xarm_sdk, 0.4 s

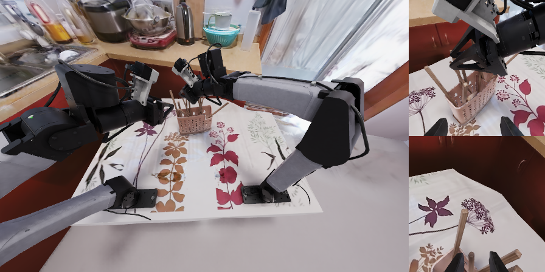R 378 68 260, 51 72 -47, 85 -50 16, 25. L 241 114 307, 76 -52 -39, -56 -83 0, 52. Camera -74 -2 563, 58 -4 -82, -4 -100 3
right.set_servo_cartesian([377.7, 67.8, 260.3, 161.0, -60.3, 76.1])
right.set_gripper_position(235)
left.set_servo_cartesian([241.2, 113.6, 306.5, -179.9, -67.0, -34.3])
left.set_gripper_position(481)

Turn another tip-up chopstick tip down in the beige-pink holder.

right.set_servo_cartesian([375.5, 74.3, 237.0, 165.5, -59.0, 73.7])
right.set_gripper_position(238)
left.set_servo_cartesian([241.2, 113.6, 306.4, -179.9, -67.0, -34.3])
left.set_gripper_position(478)
